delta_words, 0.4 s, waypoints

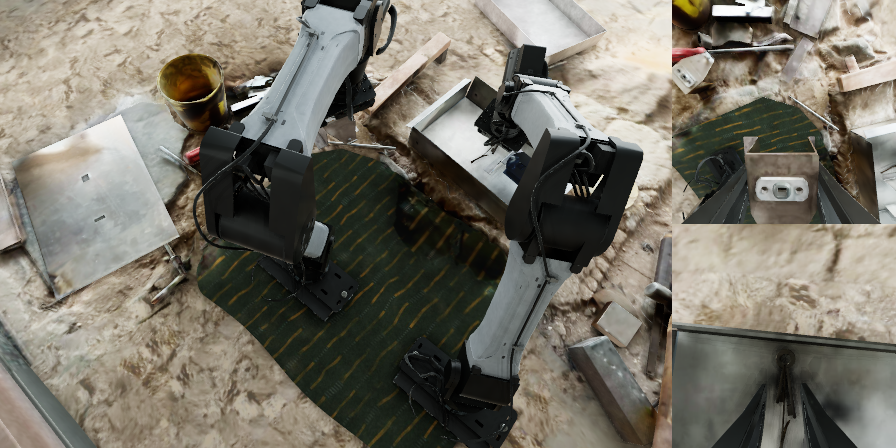R 358 661 487, 29 89 35, 74 2 -67, 36. L -7 521 427, -12 97 22, 89 1 46, 60. Camera 688, 0 92 39, 100 0 0

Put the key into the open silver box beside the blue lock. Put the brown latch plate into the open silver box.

R right 2 up 65 near 9 tipaway 1 tipright 3 open 1 L right 67 away 15 tipaway 3 cw 13 close 41
